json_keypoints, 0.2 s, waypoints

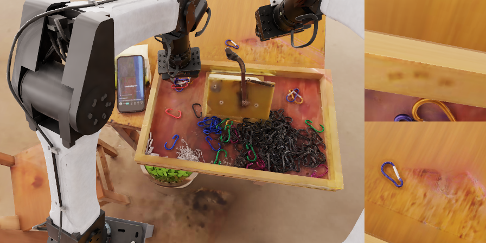R 514 -95 113, 48 18 -86, 37 -93 1, 46. L 413 109 18, 5 2 -100, 19 -98 -1, 45. Camera 62 7 558, 38 14 -91, 16 -98 -8
{"right": {"points": [456.5, -116.8, 216.0, 501.4, -64.3, 112.4, 526.0, -125.9, 113.2]}, "left": {"points": [407.4, 106.7, 137.8, 419.6, 77.0, 17.6, 407.0, 141.3, 18.3]}}

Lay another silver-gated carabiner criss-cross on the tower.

{"right": {"points": [497.0, -85.7, 192.9, 518.5, -21.7, 88.5, 562.1, -69.9, 88.2]}, "left": {"points": [407.5, 106.7, 138.0, 419.3, 78.7, 17.8, 407.3, 139.6, 18.5]}}
